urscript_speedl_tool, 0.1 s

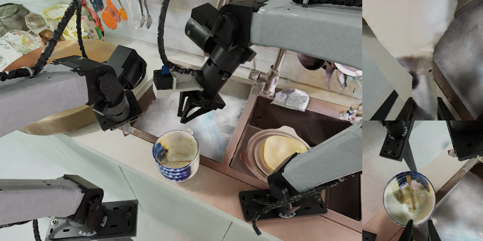R -6 368 322, -53 82 -20, -32 2 95, 18. L -173 442 378, -15 89 43, 88 -8 47, 30. Camera 722, -3 77 64, 100 3 0

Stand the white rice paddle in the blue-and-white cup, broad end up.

speedl(in_tool([0.057, 0.045, -0.058, -0.01, 0.36, 0.22]), a=5) # right
rq_move(186) # right
speedl(in_tool([0.034, 0.017, -0.040, -0.16, 0.39, 0.17]), a=5) # left
rq_move(255) # left
